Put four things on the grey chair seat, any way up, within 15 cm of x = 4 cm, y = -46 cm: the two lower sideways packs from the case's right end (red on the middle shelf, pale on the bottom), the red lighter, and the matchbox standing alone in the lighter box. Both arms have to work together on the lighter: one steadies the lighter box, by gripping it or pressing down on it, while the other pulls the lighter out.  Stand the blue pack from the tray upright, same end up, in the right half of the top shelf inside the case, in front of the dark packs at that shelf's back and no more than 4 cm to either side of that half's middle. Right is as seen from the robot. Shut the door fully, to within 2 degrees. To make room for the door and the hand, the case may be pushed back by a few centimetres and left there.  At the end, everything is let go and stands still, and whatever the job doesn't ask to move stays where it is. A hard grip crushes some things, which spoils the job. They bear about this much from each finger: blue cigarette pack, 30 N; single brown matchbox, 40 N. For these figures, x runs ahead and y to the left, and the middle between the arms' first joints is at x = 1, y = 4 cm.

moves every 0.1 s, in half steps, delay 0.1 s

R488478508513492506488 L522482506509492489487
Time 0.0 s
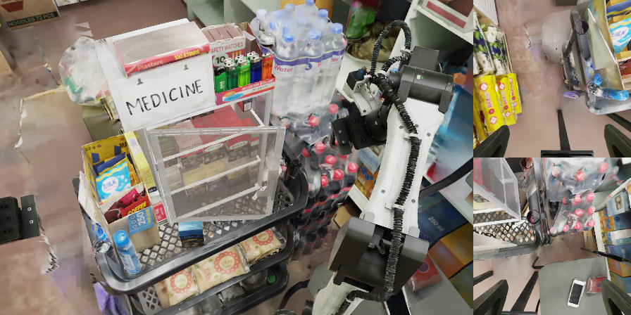C550 R560640378484587547595500532094 L400642326485589543595501531094

R474454512526486514488 L544466509518484480487
R462432520539478520482 L564448514527478470481
R454414523548474524488 L578432516534474465487
R448398522555472525482 L585420512539472463481
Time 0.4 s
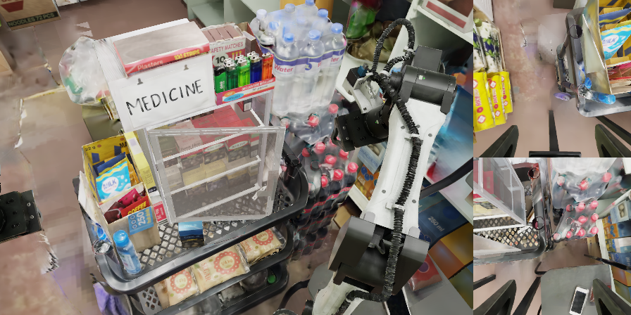C550 R558638380477583551593504536074 L404641328489588546592492537073

R444386521559470525488 L584418508538470460487
R441382519562468524484 L582420509539470458481
R439384518561466526490 L579420514539468458487
R433390516558464527488 L576420517542468457481
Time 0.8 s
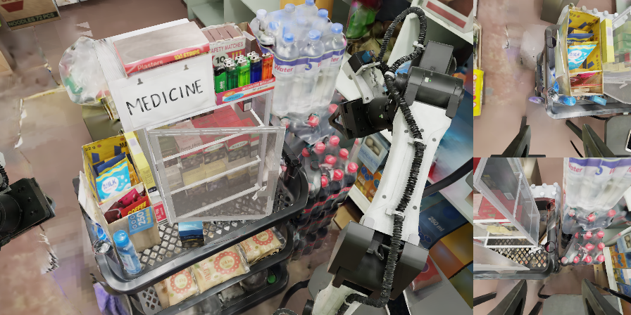C550 R552628384461567563588507547053 L417632329496582558584472546048

R431400517554462527493 L571414522543466458487
R425410514551460528493 L564410523544464461481
R419422513546458530500 L560408523544462461487
R411434512540454534500 L556410530544460463483
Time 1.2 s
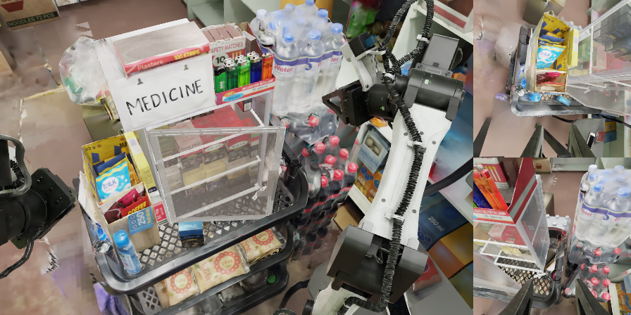C550 R545618388445547569580505560042 L431625331505573568571450549023

R406436512537452535500 L555410534545458464490
R410438509535454534500 L555416543545458465492
R415440507534454531500 L552422550542458466500
R434444500528464526500 L532436545537462473500
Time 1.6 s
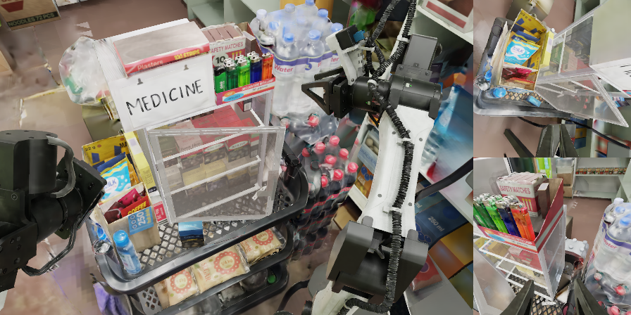C550 R533614393427528562566506575041 L444618335507562578557433548005

R439444498527466523500 L530448554531464475496
R439450498525466522500 L538456561531466477500
R440454497523464522500 L546462563528470478500
R456460491519472515500 L551468567528472478500
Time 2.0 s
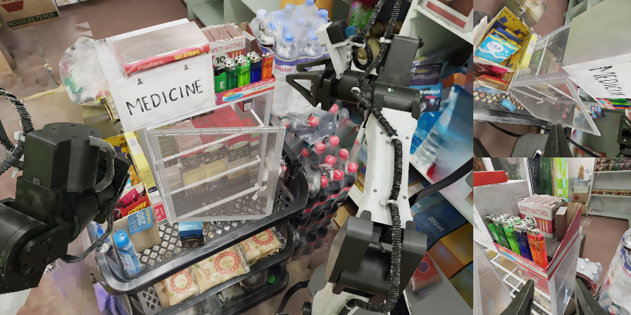C550 R525610396416514553554505584041 L453614341504553585544423546000

R474462486516482509500 L551470567528472478500
R484474486510488507500 L554470569528474478500
R487482485505490504500 L536472552524478482500
R488488483503492503500 L538472552524478482500
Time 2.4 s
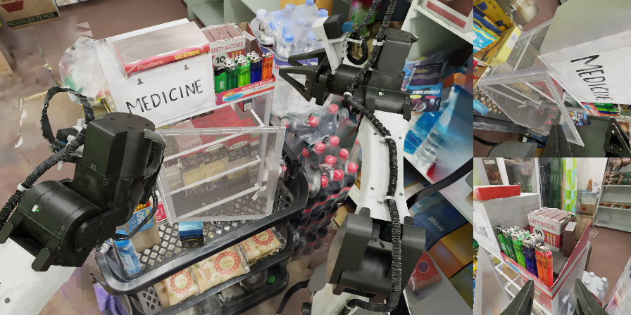C550 R522607396413507548548502587041 L463614350501547588534417544000

R488486483503492503500 L542466552524478480500
R489488486502494501500 L558466562525480479500
R492490488 L543466550522482481500
R496492489 L542460548524482480500
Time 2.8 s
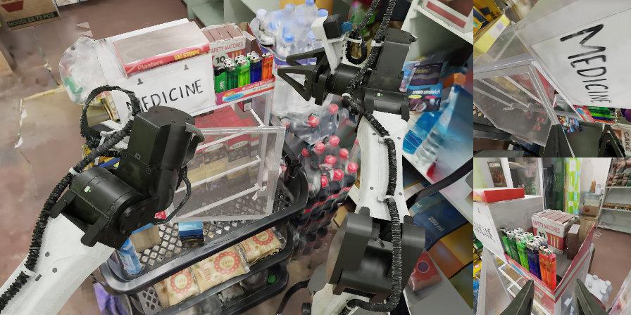C550 R521606396411506546546502589041 L472615358497543590527413542000

R498492490 L544454547527480479500
R499494493 L558452555529480476500
R500496496 L544462547524484482500
L544466547522482481500
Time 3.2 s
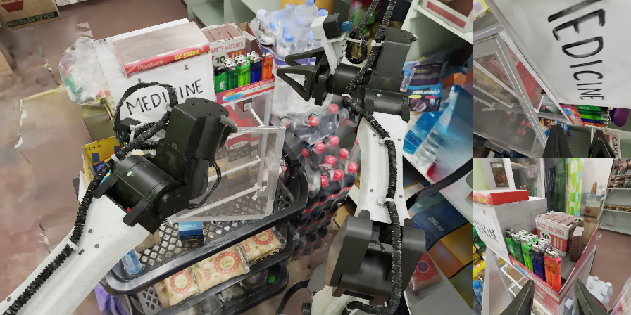C550 R520605394411505545545502589041 L481615366495537593519409537000

L546462548524482480500
L555458552526482477500
L544468542522484481500
R501500503 L536472536518484484500
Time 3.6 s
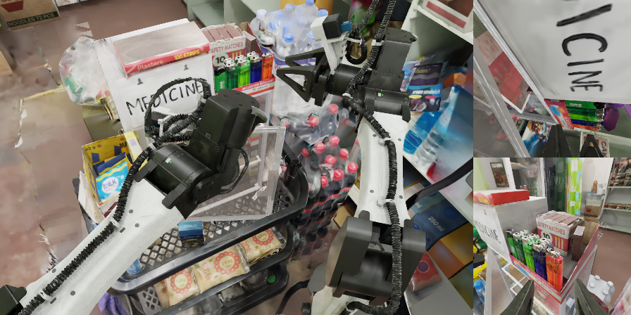C550 R520605394411506545545502589041 L490614373492531595511406532000

R502502505 L528470530518486484500
R500502504 L527466528518486484500
R500502504 L524472524515488487500
R500502504 L521476521514490489500
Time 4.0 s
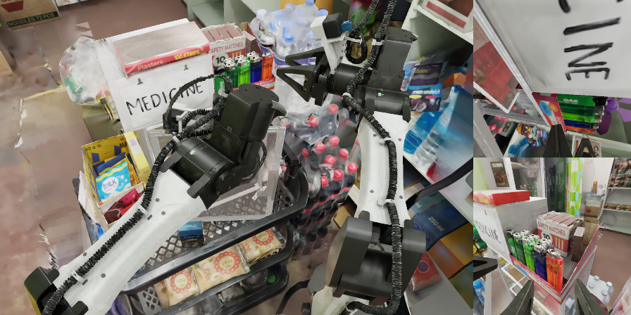C550 R520605394411506545545502589041 L495613378490527596505404527000

R500502504 L518482517510490492500
R500502504 L516482514510490492500
R501502503 L516482514510492492500
R501502503 L515488511510492493500
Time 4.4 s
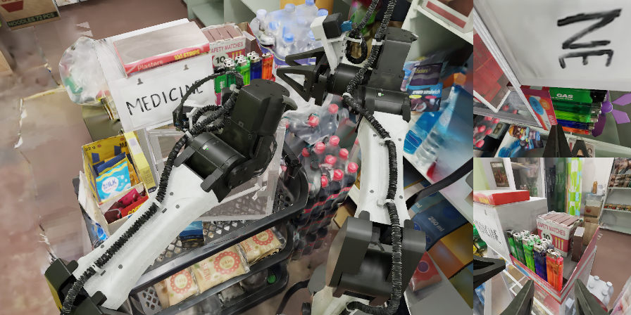C550 R520605394411506545545502589041 L498612381488524596501403524000

R501502503 L515488511510492493500
R501502503 L511484509510494493500
R501502503 L508484506507494494500
R501502503 L503482503507494494500
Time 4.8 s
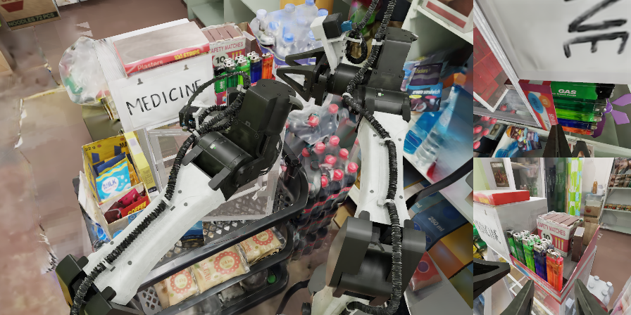C550 R520605394411506545545502589041 L500613383487523596500403523000

R501502503 L501484503506494496500
R501502503 L500492500505494498500
R501502503 L502492501504496500500
R501502503 L502494501
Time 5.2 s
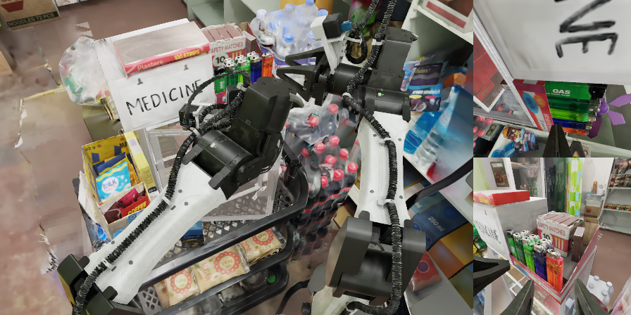C550 R520605394411506545545502589041 L500611383487522597499402522000

R501502503 L504494502
L502494501
L502494501
L500496500
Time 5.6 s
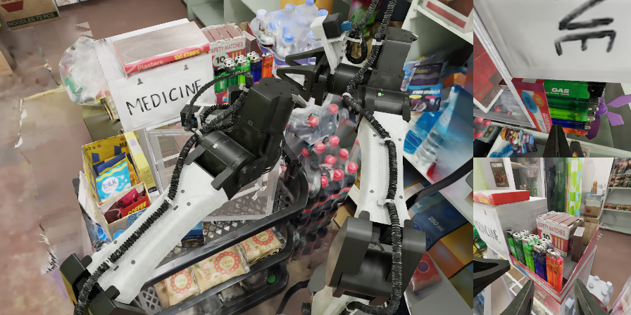C550 R520605394411506545545502589041 L500611383485521597498402521000

hold
hold
hold
hold
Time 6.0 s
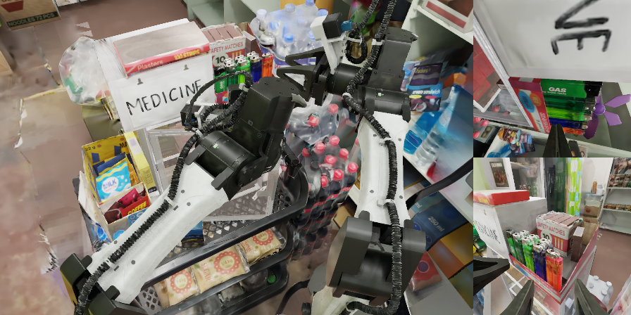C550 R520605394411506545545501589041 L500610383485520597497402520000

R490504507499494502500 L497504512497500501507
R481506513499488502500 L496504522
R473510516499482502500 L493508534
R469508514499478502500 L491518538496502505500
R468500507502478501500 L488522530493502506500
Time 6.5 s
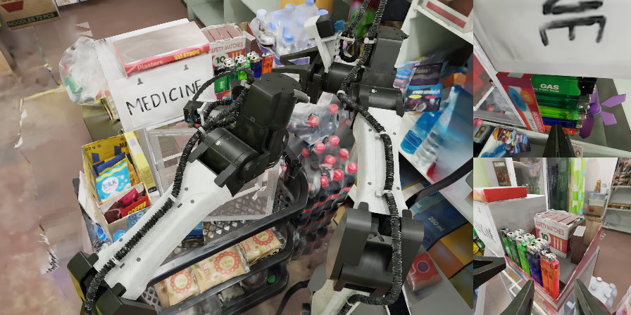C550 R518607397409506542542503591041 L502609385485518597495402518000

R470494499504476500500 L491516520494504504500
R475494493502480501500 L498508510495504502500
R485500489499484502500 L499510506497506503500
R491502485495488502500 L499516506495504502500
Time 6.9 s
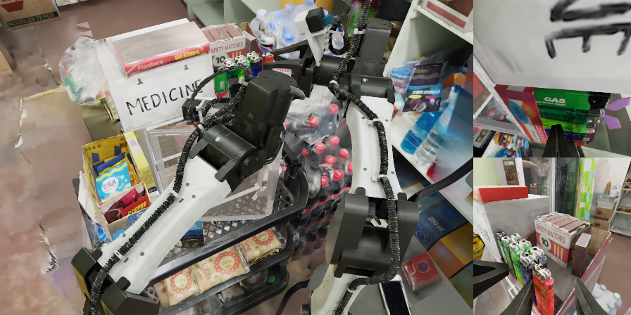C550 R514607400406506535535500594041 L500610387484519597496402518000

R495502487495490502500 L499524506494504504500
R495500487495492502500 L497524505495504502500
R495502487495492502495 L497526505495504502500
R495502487497492503495 L496518505
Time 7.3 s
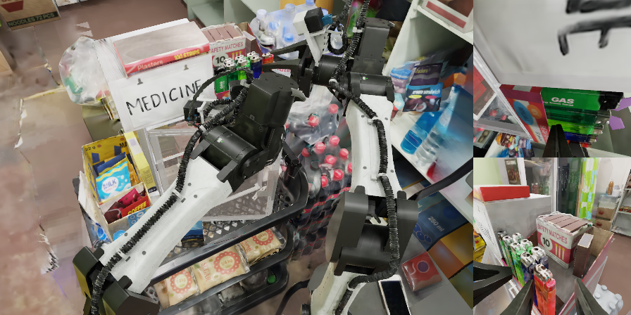C550 R513607400406506534534500594040 L501613388484520597498402520000

R496500489497494503494 L493506501
R497500492497496503494 L492508498
R498500495497496501494 L490506498
R499502497497498501494 L490508498497504501500
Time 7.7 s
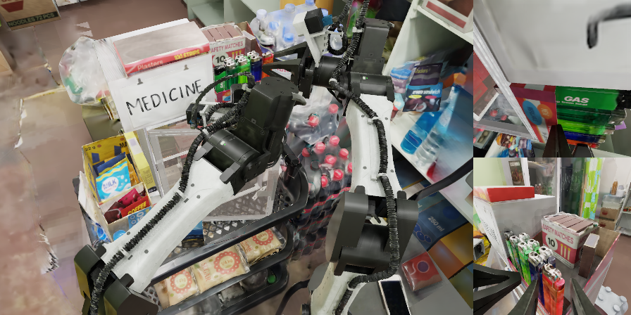C550 R513607398405505531531501595031 L501614389484519597497402519000

R501500498497500501494 L490508498495504502500
R502500501500500500494 L488508497495504502500
R502500501500500500494 L488508497494504504500
R502500501500502500494 L488508497494504504500
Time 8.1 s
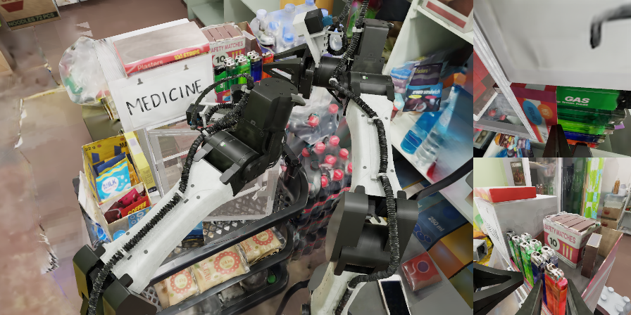C550 R513607398405505530530502595022 L501614389484518597496402518000

R501500503500502500494 L490508498494504504500
R501500503500502500494 L490504498494504504500
R501500503500502500495 L488496497
R501500503500502500495 L488490497
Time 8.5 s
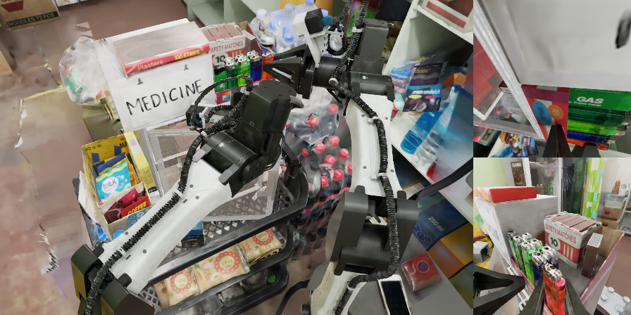C550 R513607398405505530530502595019 L502617389486521597498402521000

R501500503500502500507 L491488496
L495490497
L496492498
L498492499
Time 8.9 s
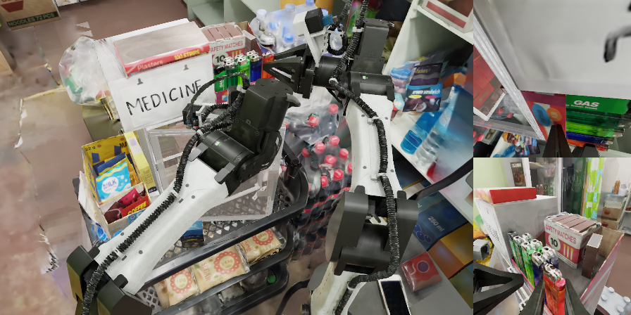C550 R513607398405505530530502595019 L500616388487522597499402522000

L498492499
L498492499
L498492499
L498494499
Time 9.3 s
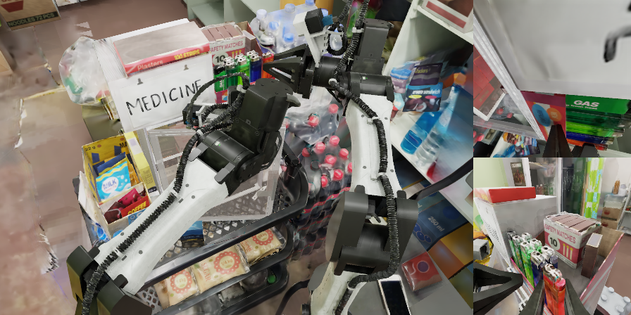C550 R513607398405505530530502595019 L500616388487522597499402522000

L498494499
L498494499
L498494499
L498494499
L498494499
L498494499
L498494499
L496484498
L496476498
L495470496
L501484498
L506514505493500506500
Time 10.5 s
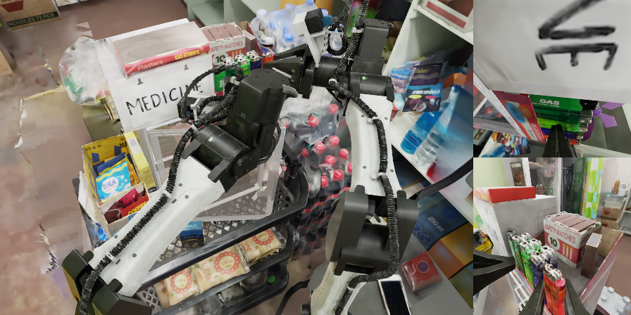C550 R513607398405505530530502595019 L499608387487517598494402517000

L513536510490500508500
L516556523486502511500
L515560529486502511500
L517558530487502509500
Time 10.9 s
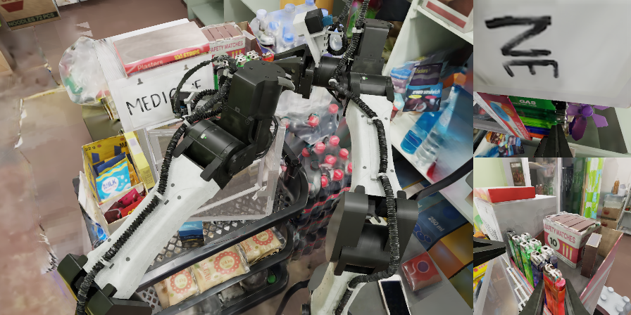C550 R513607398405505530531502595019 L497603386486516598493401515000

L522562530487504509500
L530572527486504511500
L530576525486506511500
L530582525486506511500
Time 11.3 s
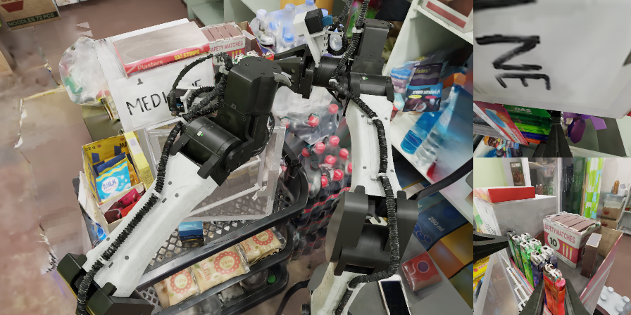C550 R513607398405505530531502595019 L495602386485516598493401515000

L531584523487506509500
L527568519491506505500
L522546514497506501500
L519530511
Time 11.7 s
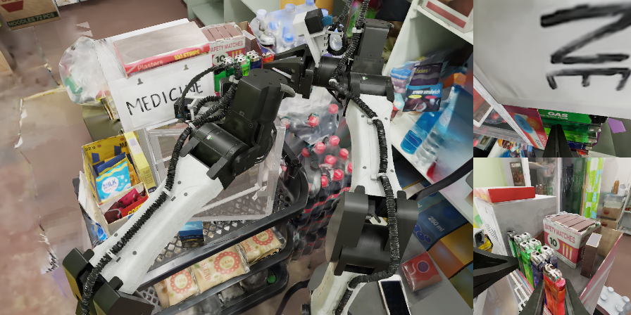C550 R513607398405505531531502595019 L497612388484521596498402521000

L516516508502506496500
L516512508
L516514508
L515516507
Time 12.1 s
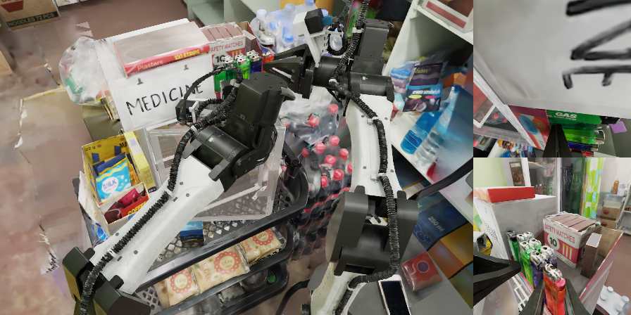C550 R513607398405505531531502595019 L497613389484520597498402520000

L515516507
L515516505
L514514504
L512512503
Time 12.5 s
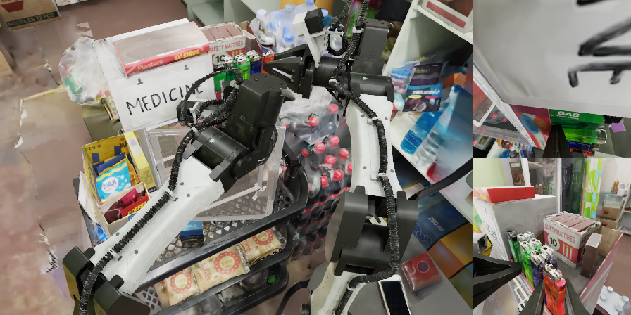C550 R513607398405505531531502595019 L498613389484520597497402519000

L510512502
L507512503
L505510503
L504510502
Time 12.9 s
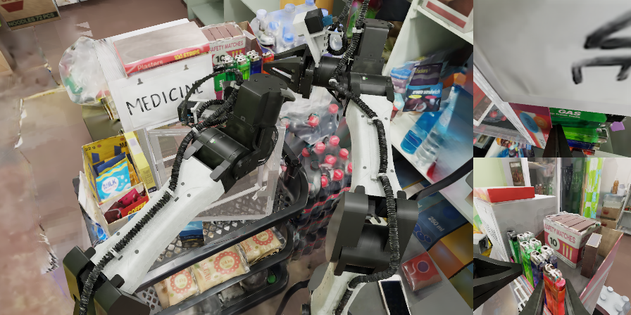C550 R513607398405505531531502595019 L498613389485519597497402519000

L504510502
L502510501
L502510501
L502510501
L502510501
L502510501
L502510501
L502510501
L502510501
L502510501
L502510501
L502508501
R501486498 L502508501
